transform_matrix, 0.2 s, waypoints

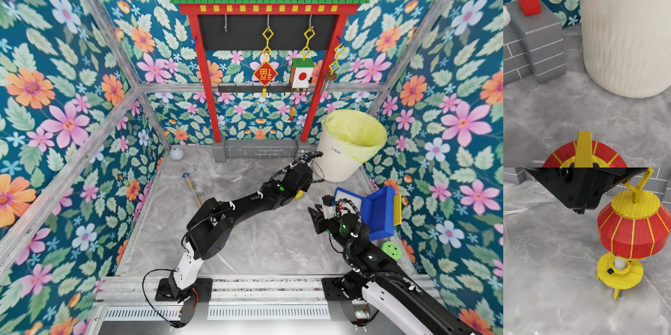R 256 -190 153, 85 36 -38, 39 -92 0, 31. L 400 -164 198, 75 -51 -43, -55 -84 3, 5. Camera -46 62 799, 62 0 -78, 0 -100 0
right matrix: 0.352 0.391 0.850 0.256 0.145 -0.920 0.363 -0.190 0.925 -0.005 -0.380 0.153; gripper: 0.031
left matrix: 0.374 -0.549 0.747 0.400 -0.211 -0.835 -0.508 -0.164 0.903 0.032 -0.428 0.198; gripper: 0.005

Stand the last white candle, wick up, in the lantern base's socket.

right matrix: 0.352 0.390 0.851 0.256 0.144 -0.921 0.362 -0.190 0.925 -0.005 -0.380 0.153; gripper: 0.032
left matrix: 0.384 -0.536 0.751 0.397 -0.213 -0.844 -0.493 -0.164 0.898 0.029 -0.439 0.194; gripper: 0.000
